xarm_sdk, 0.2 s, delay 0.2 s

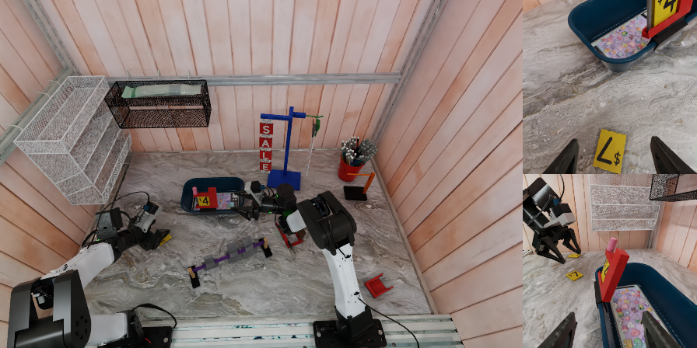R 400 24 123, 18 98 0, 98 -18 1, 60. L 326 287 87, 64 -41 -65, -58 -82 -5, 65. Camera -114 -51 893, 64 -2 -77, -3 -100 0
right.set_servo_cartesian([400.4, 24.3, 122.5, 109.6, -89.5, 150.1])
right.set_gripper_position(557)
left.set_servo_cartesian([325.9, 286.6, 86.7, -175.4, -49.1, -38.7])
left.set_gripper_position(608)

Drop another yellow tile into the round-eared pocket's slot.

right.set_servo_cartesian([400.4, 24.3, 122.7, 104.3, -89.5, 155.4])
right.set_gripper_position(560)
left.set_servo_cartesian([303.1, 308.7, 62.3, -180.1, -36.5, -44.7])
left.set_gripper_position(615)
